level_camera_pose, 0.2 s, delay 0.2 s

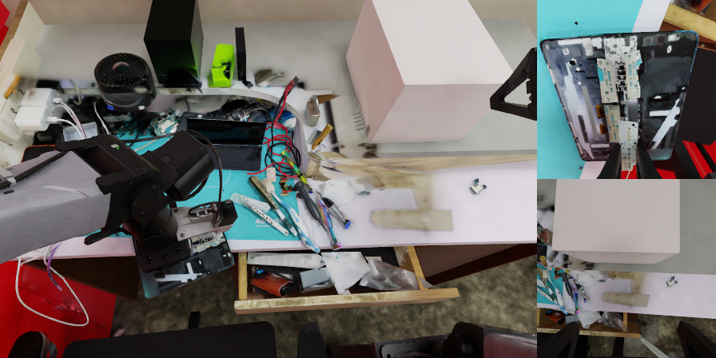R 325 243 247, -5 88 48, 100 1 9, 92. L -138 507 137, -2 100 -2, 36 -1 -93, 15. Camera 553, 4 88 47, 100 -5 0
R581561312495588548600501509092 L466627284498600498536499407015

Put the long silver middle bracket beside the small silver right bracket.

L466631283499600499538499408012
